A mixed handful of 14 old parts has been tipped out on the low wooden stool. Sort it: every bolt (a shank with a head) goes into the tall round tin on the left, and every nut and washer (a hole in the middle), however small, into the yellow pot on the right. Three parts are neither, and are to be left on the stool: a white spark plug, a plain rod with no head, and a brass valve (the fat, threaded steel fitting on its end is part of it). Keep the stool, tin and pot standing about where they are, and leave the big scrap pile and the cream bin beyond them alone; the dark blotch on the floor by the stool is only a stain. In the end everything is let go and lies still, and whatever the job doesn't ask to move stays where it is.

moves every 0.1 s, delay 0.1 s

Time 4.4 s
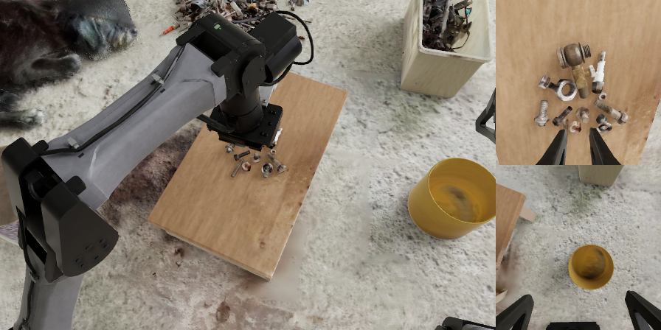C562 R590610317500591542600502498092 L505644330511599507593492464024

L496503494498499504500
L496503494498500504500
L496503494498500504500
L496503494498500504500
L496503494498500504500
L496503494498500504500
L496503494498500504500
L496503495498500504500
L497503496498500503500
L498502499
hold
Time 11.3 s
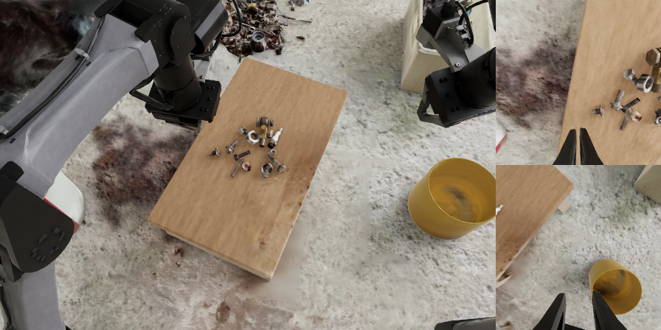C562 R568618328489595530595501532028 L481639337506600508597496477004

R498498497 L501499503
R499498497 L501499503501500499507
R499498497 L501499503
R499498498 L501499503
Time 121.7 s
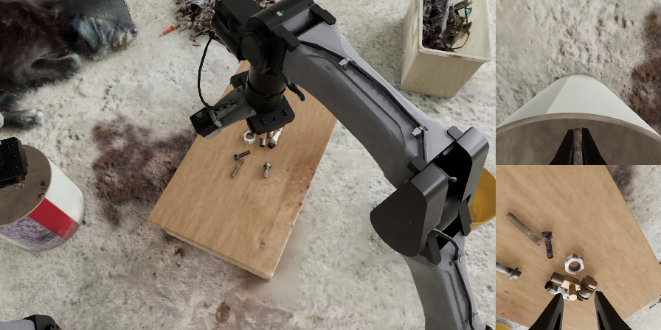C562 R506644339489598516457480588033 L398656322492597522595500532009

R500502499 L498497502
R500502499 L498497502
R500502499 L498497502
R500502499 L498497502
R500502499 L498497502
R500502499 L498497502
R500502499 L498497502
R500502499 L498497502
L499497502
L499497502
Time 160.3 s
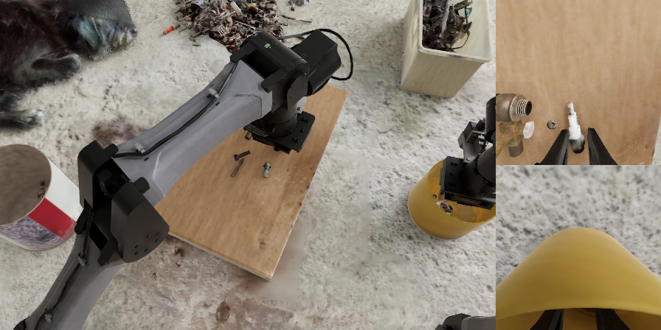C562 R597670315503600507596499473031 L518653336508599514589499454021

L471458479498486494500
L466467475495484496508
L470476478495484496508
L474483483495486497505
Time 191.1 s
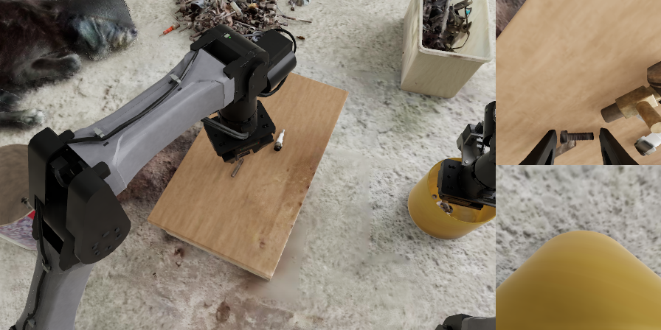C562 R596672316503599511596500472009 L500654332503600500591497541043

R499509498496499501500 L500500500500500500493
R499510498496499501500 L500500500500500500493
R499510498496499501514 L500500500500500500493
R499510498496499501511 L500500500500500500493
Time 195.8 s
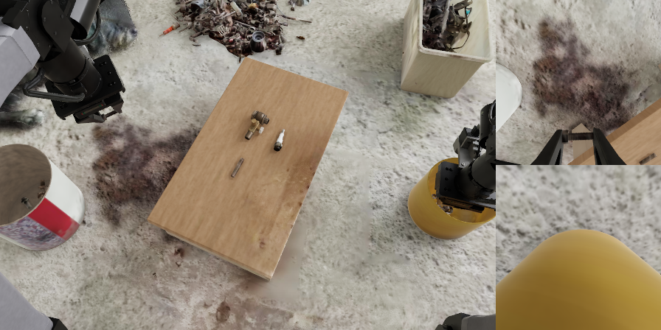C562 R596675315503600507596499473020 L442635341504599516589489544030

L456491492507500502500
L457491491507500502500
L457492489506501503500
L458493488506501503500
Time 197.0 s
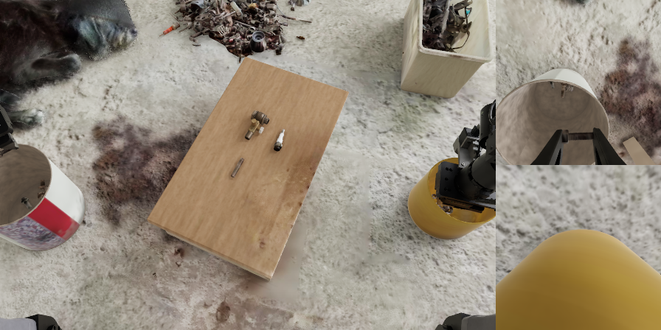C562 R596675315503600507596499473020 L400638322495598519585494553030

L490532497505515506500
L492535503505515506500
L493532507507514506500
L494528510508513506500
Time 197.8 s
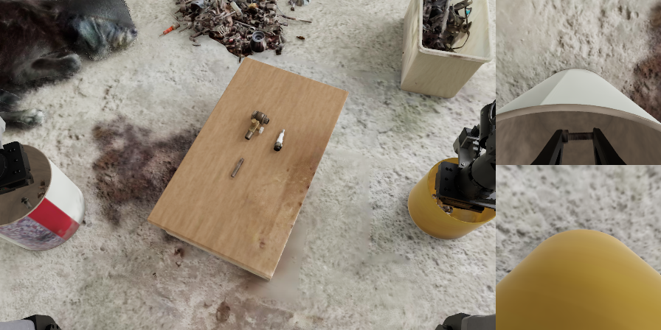C562 R596675315503600507596499473020 L399659320494598519594500534030

L497512506505502502500
L497510506505502502500
L498511504504501501500
L498511503503501501500
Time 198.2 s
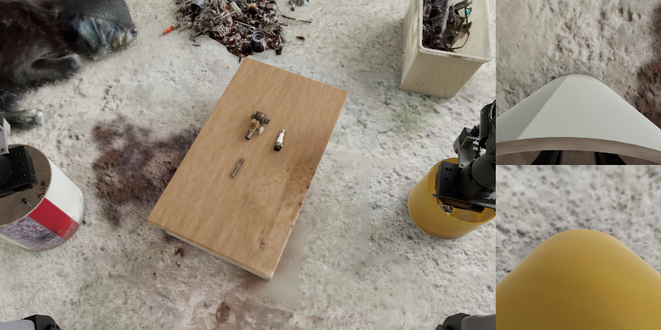C562 R596675315503600507596499473020 L399662321493597522594500533030

L498512502
L498512501
L498510501
L498507501
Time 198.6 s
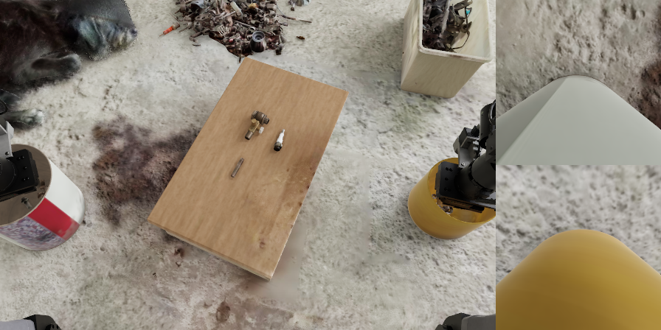C562 R596675315503600507596499473020 L399665320493597522594500533030

L498504502
L498504501
L498504500
L499504500
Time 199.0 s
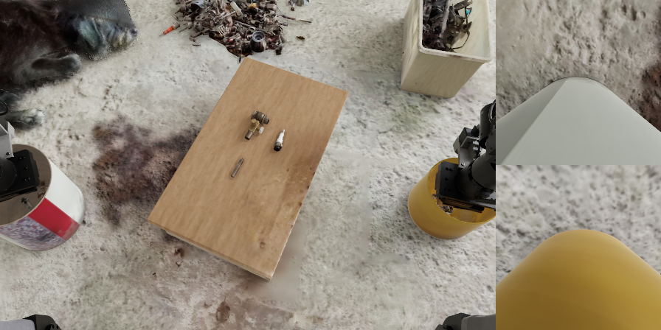C562 R596675315503600507596499473020 L399665321492597523594500533030

L499504500
L499504499
L499504499
L499504500
L499504500
L499504500
L499504499
L499504500
L499503500
L499502500
L499502500
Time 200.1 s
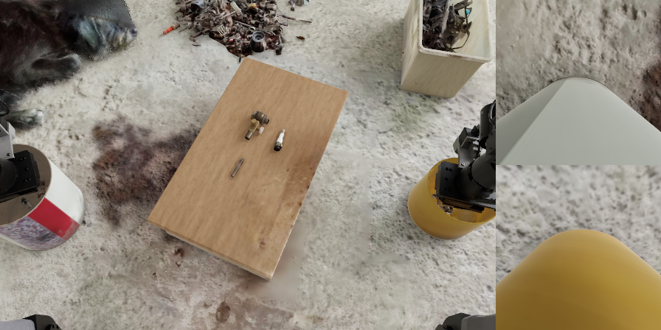C562 R596675315503600507596499473020 L399666321492597523595500533030

L499502500
L499502500
L499502500
L499502500
L499502500
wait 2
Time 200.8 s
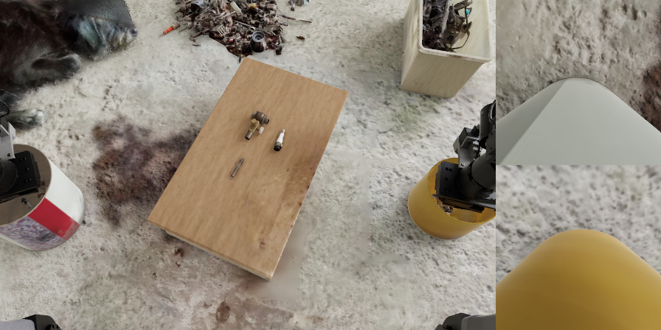C562 R596675315503600507596499473020 L399666321492597523595500532030

hold
hold
L499499499500500500514
L500499499500500500511
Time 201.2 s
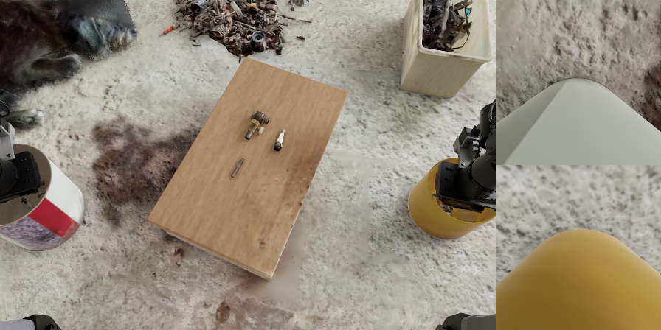C562 R596675315503600507596499473020 L398666321492597523595500532035

L500499499500500500506
hold
hold
hold
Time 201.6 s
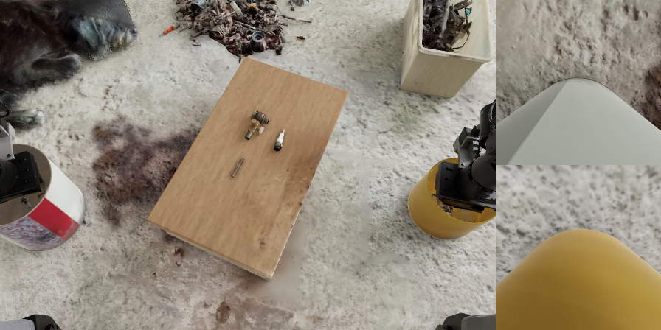C562 R596675315503600507596499473020 L398666321492597523595500532042

hold
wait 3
R501492501 L500494500
R501485502 L500488501
R502466504 L500475502
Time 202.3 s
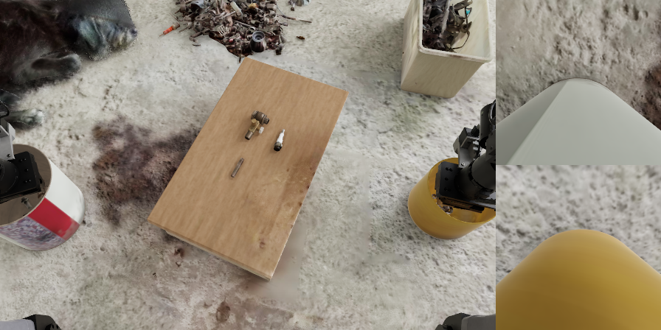C562 R596674315503600507596499473020 L398666321492597523595500532042

R502448505 L499462503
R501433503 L499449503
R499427496 L500445499
R496426489 L502446494
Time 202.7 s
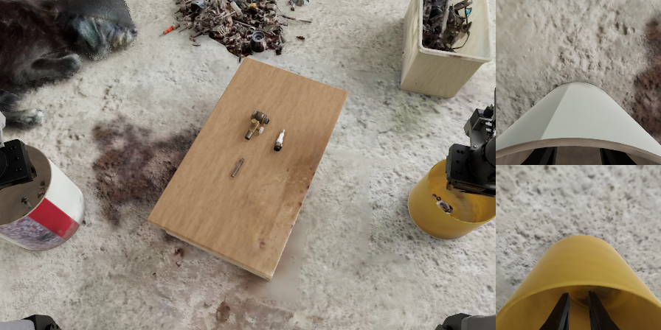C562 R598662319503599509596500473020 L397657324491596526595500532042

R495427486498500500500 L503449491
R494436483504500498500 L504451488497500499500
R494444482510500497500 L505451486498500499500
R493451481516500495500 L507453480503500501500
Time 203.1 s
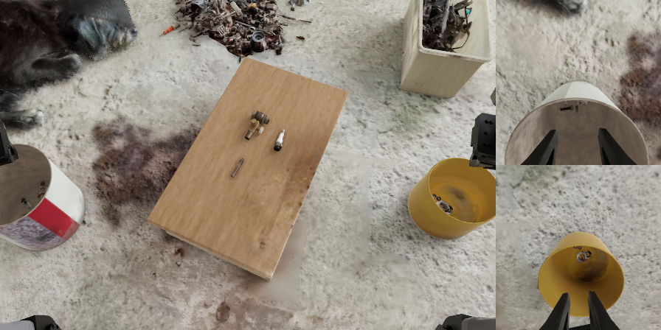C562 R598641319505599515596500473020 L397640324491596527595500532042

R494453487519499494500 L509453475507500502500
R495459490520499494500 L511457472510500503500
R495467492518499494500 L510461474511501503500
R496476496515499495500 L508474480508501502500
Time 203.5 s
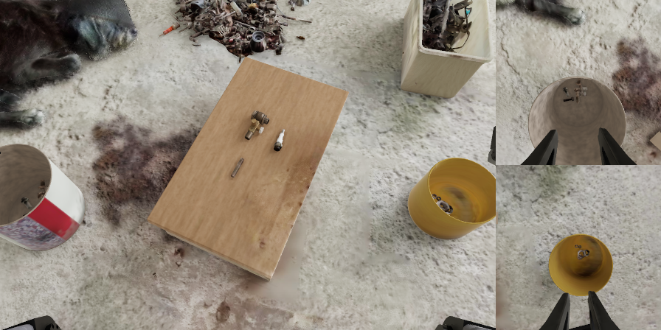C562 R596629314509594532596500473020 L400626317487592538595501532042

R498480501513499496500 L507486485504501501500
R499485503509500497500 L505497490
R500489504507500498500 L504501494
R500491504506500498500 L504501495
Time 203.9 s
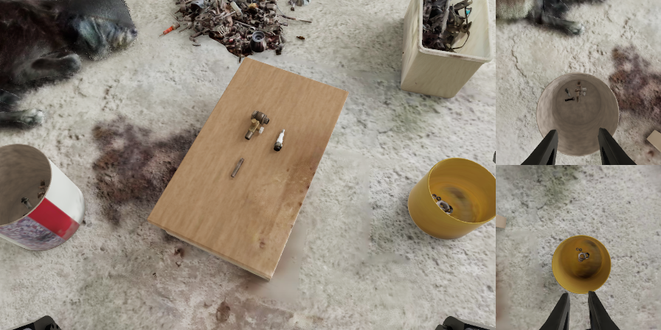C562 R596626314510592538596500473020 L401622315485590542595501532042

R500491504506500498500 L503501496
R500491503506500498500 L503501496
R500490503506500498500 L503501496
R500490503506500498500 L503501496
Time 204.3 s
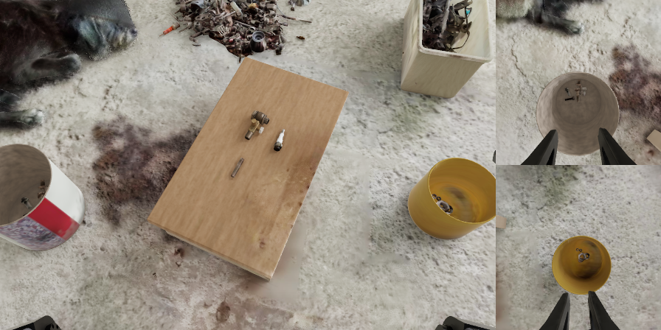C562 R596626314511592538596500473020 L401622315485590542595501532042

R500490503506500498500 L503500496
R500490503506500498500 L503500497
R500490503506500498500 L503499498
R500490503506500498500 L503499498
R500491502505500498500 L502499499
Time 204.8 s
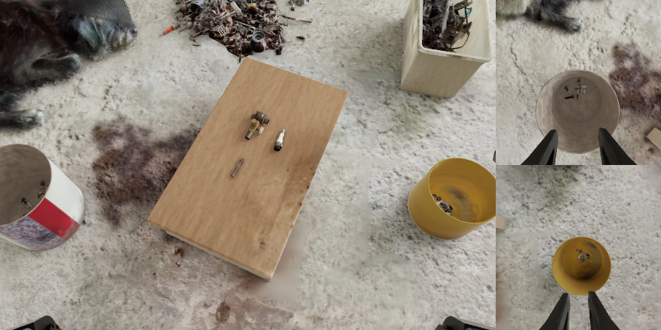C562 R596625314511591540596500474020 L401623314486590541595501532042

R500494502503500499500 L502499499
R500498501 L502499499
L502499499
L502499499
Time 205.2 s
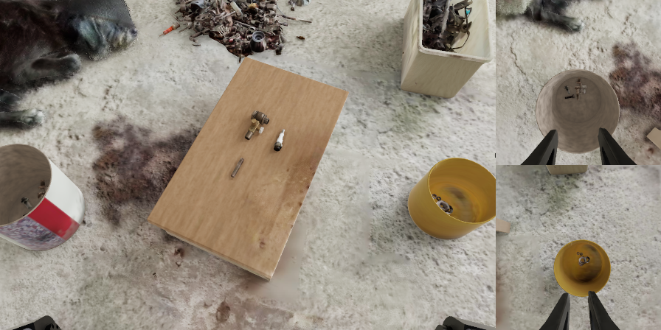C562 R596624314511590543597500474020 L401623314486590541595501532042

L502499499
L502499499
L501499499
hold
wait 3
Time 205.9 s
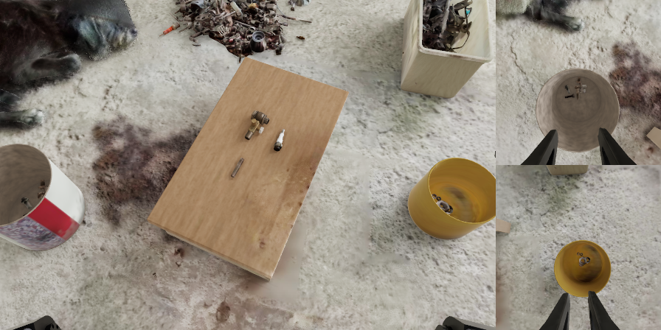C562 R596624314511590543597500474020 L401623314486590541595501532041

hold
hold
hold
hold
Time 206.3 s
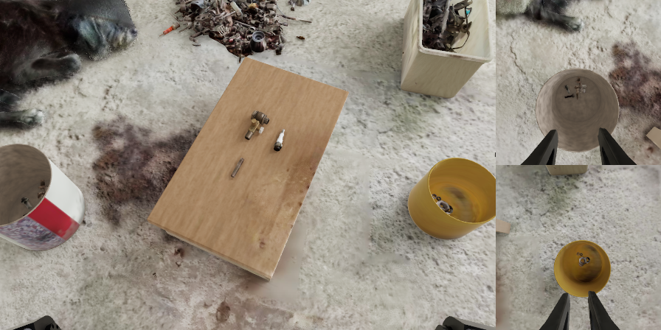C562 R596624314512590543596500474020 L401623314486590541595501532041

hold
hold
hold
hold
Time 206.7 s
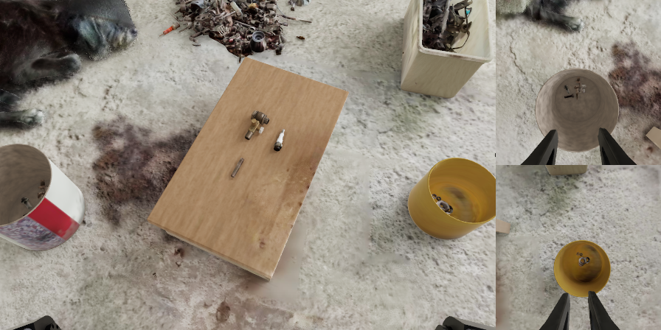C562 R596624314512590543596500474020 L401623314486590541595500532041

done
